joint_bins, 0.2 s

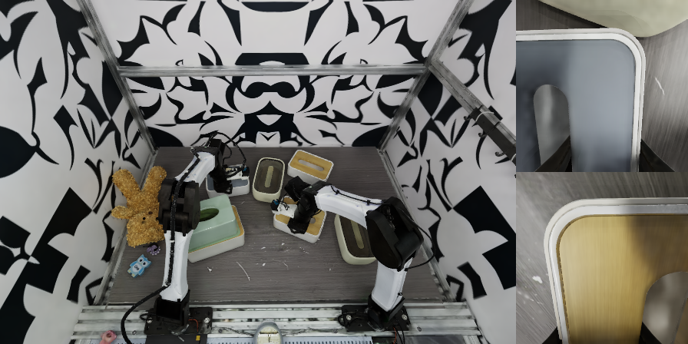R joints 35 110 75 -51 -4 -30, 302 -85 38, 5 12 -99, 90 -43 0, 48. L joints -10 134 114 -59 14 71, 483 181 41, 12 -26 -96, -98 -16 -8, 51. Camera -120 70 886, 63 -1 -78, -1 -100 1

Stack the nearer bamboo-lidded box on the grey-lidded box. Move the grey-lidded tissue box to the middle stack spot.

128 118 136 114 129 128 84 128 123 134 119 129 130 92
